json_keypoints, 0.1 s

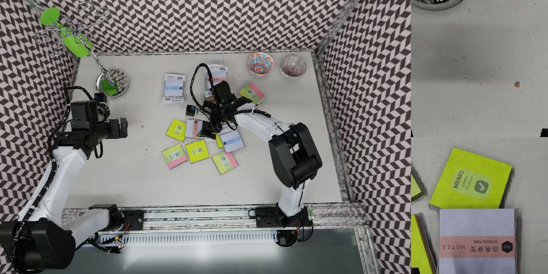R 353 -11 63, 8 60 -80, 99 -11 1, 94. L 327 305 137, 56 0 -83, 0 -100 0, 94. Camera 3 -25 891, 34 0 -94, -2 -100 0
{"right": {"points": [343.4, -83.3, 158.5, 296.2, -4.8, 62.3, 409.3, -17.5, 63.8]}, "left": {"points": [260.4, 305.0, 236.9, 327.2, 248.0, 137.2, 327.7, 362.2, 137.6]}}

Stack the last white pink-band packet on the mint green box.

{"right": {"points": [343.0, -73.8, 123.4, 295.5, 11.1, 32.7, 409.5, -1.0, 34.1]}, "left": {"points": [260.5, 304.9, 236.8, 327.3, 247.8, 137.0, 327.8, 362.4, 137.6]}}
